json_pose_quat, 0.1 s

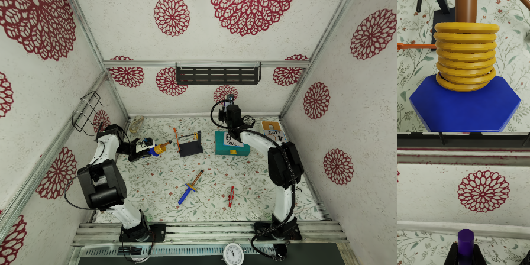R 576 -103 256, 97 8 -22, 8 -100 -2, 12. L 334 308 164, 27 -60 -76, -96 -21 -18, 19. Camera -127 54 885, 64 -1 -77, -1 -100 0
{"right": {"position": [0.576, -0.103, 0.256], "rotation": [0.032, -0.781, -0.025, -0.623], "gripper": 0.012}, "left": {"position": [0.334, 0.308, 0.164], "rotation": [0.147, 0.709, -0.613, 0.317], "gripper": 0.019}}

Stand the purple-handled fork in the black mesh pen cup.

{"right": {"position": [0.587, -0.135, 0.277], "rotation": [0.037, -0.773, -0.036, -0.633], "gripper": 0.000}, "left": {"position": [0.330, 0.297, 0.173], "rotation": [0.168, 0.703, -0.602, 0.338], "gripper": 0.000}}
